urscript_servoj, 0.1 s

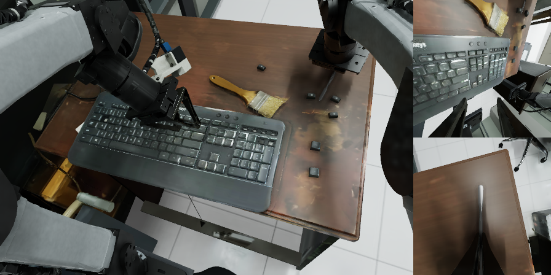R joints 24 147 130 -54 13 34, 535 -32 14, 37 -8 -92, -21 -98 0, 6. L joints 13 89 64 -69 31 11, 261 203 111, 6 -52 -86, 4 -85 52, 50. Camera 49 -1 547, 39 31 -87, 35 -92 -17
servoj([0.4202, 2.5698, 2.2636, -0.9411, 0.2279, 0.5930]) # right
rq_move(237) # right
servoj([0.2309, 1.5583, 1.1200, -1.2071, 0.5390, 0.1966]) # left
rq_move(119) # left

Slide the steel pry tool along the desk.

servoj([0.4170, 2.5754, 2.2694, -0.9584, 0.2187, 0.5926]) # right
rq_move(252) # right
rq_move(120) # left
